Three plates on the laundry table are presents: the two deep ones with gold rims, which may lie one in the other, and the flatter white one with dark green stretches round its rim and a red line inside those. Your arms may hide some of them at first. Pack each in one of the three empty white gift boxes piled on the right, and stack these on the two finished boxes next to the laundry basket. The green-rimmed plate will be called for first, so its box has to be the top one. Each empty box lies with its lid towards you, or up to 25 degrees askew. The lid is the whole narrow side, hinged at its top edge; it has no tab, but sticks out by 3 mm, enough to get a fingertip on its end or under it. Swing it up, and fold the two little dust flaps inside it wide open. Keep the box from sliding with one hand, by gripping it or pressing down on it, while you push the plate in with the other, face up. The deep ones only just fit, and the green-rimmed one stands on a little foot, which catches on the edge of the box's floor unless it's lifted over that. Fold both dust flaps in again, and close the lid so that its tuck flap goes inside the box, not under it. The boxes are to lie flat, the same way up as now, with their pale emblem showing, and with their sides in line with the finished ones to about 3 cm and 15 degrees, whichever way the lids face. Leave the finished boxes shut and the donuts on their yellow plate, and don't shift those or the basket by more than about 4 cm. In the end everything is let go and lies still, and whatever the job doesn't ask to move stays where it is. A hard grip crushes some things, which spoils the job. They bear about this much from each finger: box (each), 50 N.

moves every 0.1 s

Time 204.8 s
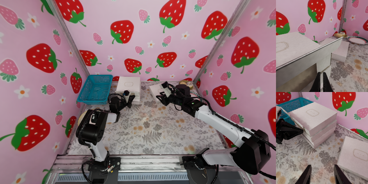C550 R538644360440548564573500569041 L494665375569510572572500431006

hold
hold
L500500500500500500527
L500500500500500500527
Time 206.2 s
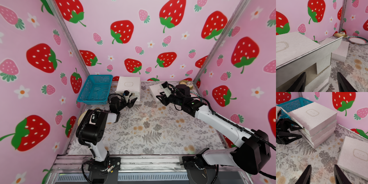C550 R538644360440548564573500569041 L494665375569510572572500431056

L500500501500500500523
L499500502500499500523
L505500501501499500513
L512500501501498500500
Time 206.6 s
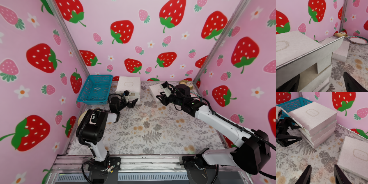C550 R538644360440548564573500569041 L494666376568510572573500431079

L518499500
L522499500
L517498500
L514497501500501499500
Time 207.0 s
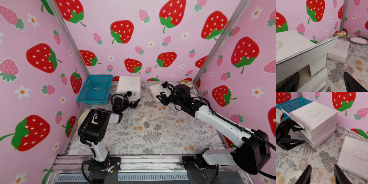C550 R538644360440548564573500569041 L499666375567510573574501432079

L513497501
L514497501
L514496501499502498490
L513494501499502498490
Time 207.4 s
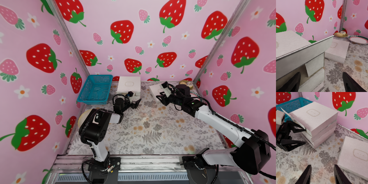C550 R538644360440548564573500569041 L501667375567510573573502432072

L510492500499502498484
L508491499500502498489
L506490497500502498484
L505488495501502498489
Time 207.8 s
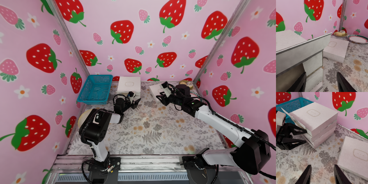C550 R538644360440548564573500569041 L501668375568512573573501432052

L505488495501502498494
L505487496501502497500
L506487496502502497500
L506487496502502497500
L505487496502502498500
L505487496502501498500
L504487496502501498500
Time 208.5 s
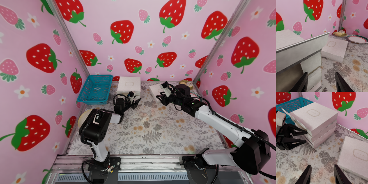C550 R538644360440548564573500569041 L502667374568511572573500431049

L503489497
L501493499
L500498500
hold
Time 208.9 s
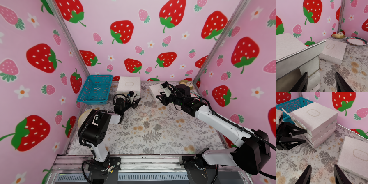C550 R538644360440548564573500569041 L503665373569510572572500431049

hold
R492499513500498500500 L497499498
R485499526500496501500 L494499496500501500500
R482498530500495501500 L493499495
R479496535501495501500 L493500499501501500490
R479493537502495501500 L491501503500500500490
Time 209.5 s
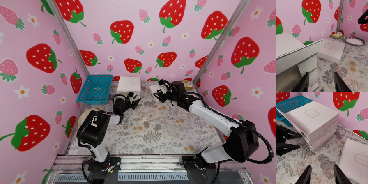C550 R534646369439549562571501570041 L502664372569510571572500430042

R481491534502495502500 L491501505500499500495
R480495535501495501500 L491502506501499500490
R479498535500495501500 L491502506501500500490
R480498532500495500500 L492502506501500500494
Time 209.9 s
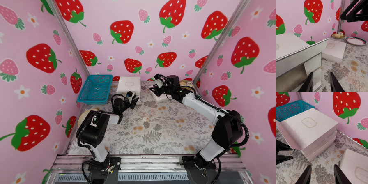C550 R527644381436547561569499572041 L500664373569510572572500431030

R477502530499495500500 L491503508500500500489
R475505529498495500500 L492503508501499500489
R475505526498495500500 L492504509501499500494
R471508523497495499500 L494504508
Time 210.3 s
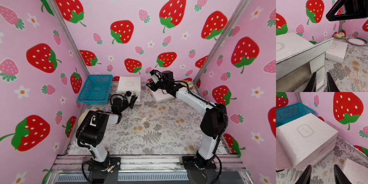C550 R521644391435546560568499574041 L498664373568509572573500431019

R467510522497494499500 L496504507
R468508518498494500500 L498504507
R465512516498494500505 L498504506
R464515516497494499505 L498504506
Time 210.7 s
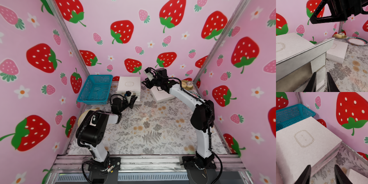C550 R512645399433546558565499576044 L498664374568509573573500432019

R466512516498494500500 L498504507
R469519514498494500500 L498503506
R474524511498495500500 L499499505
R476524511499495500500 L500496503
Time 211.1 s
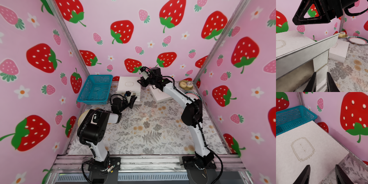C550 R503649405431545557563498578045 L497666375568510573573499432019

R479522508499495500500 L500496501
R485520503499496500500
R490518500499496500500
R493514499500497501500
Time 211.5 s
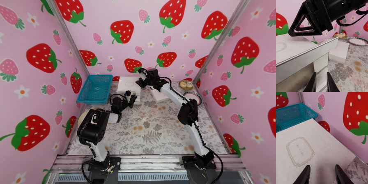C550 R500653407430545556562498579045 L497665375568509573573500432019

R493516499499497501500
R494518498498497500500
R494514498499497500500
R494515498499497500500
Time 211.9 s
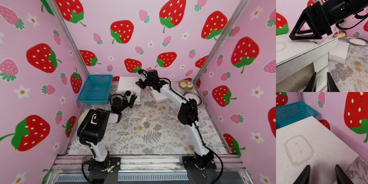C550 R500656407430546555562499579045 L497665375568509573573500432019

R495518498498497500500
R495516498499497500500
R495514497
R496514497498498500500
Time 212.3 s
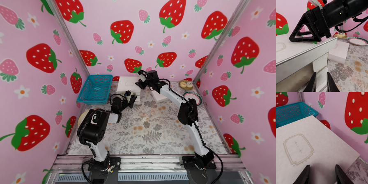C550 R500657407429544556561498579045 L497665375568509573573500432019

R496514496497498499500
R497514496496498499500
R497514496496498498500
R497514496496498498500
R497514496496498499500
R498514496496498499500
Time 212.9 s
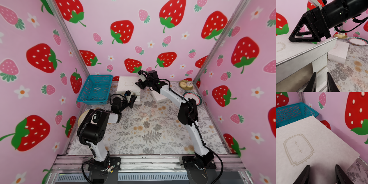C550 R499657407429543555561498579045 L497665375568509573573500432019

R498513496496498498500
R498513497497499498500
R499513497497499498500
R499512497497499498500
R499512497497499498500
R499512497497499498500
R499512497497499499500
R499511497497499498500
R499511498497499498500
R499511497497500498500
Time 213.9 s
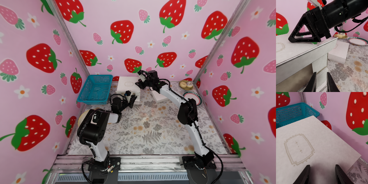C550 R499657407428543554560499580045 L497665375568509573573500432019

R500511498
R500511498
R500511498
R500511498
R500511498
R500511498
R500511498 L500501500499500500525
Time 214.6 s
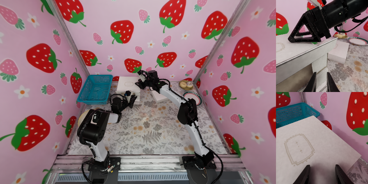C550 R499657407428543554559499580045 L497665375568509573573500432025

R501511498 L500501500499500500525
R500511498 L500500500499500500514
R500511498
R501511498
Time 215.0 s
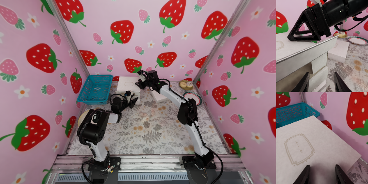C550 R499657407428543554559499580045 L497666375568510572573499432044

R500511498 L500498500
R500511498 L500497501501500500526
R500511498 L500497500501500500526
R500511498 L500497500501500500513
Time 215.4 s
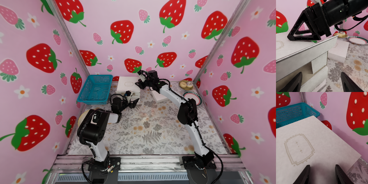C550 R499657407428543554559499580045 L497666375568510572573499432069

R500511498 L500497500
R500511498 L500498501
R500511498 L500498500
R501511498 L499497501501499500526
R501511498 L498497502501498500526
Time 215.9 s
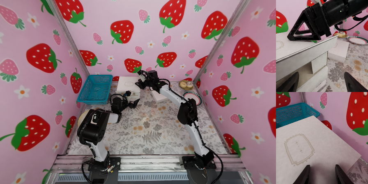C550 R499657407428543554559499580045 L497666375568510572573499431088

R500511498 L506498504501497500514
R500511498498500498500 L513502506500496500500
R501511498 L520502505500497500500
R500511498 L524502504
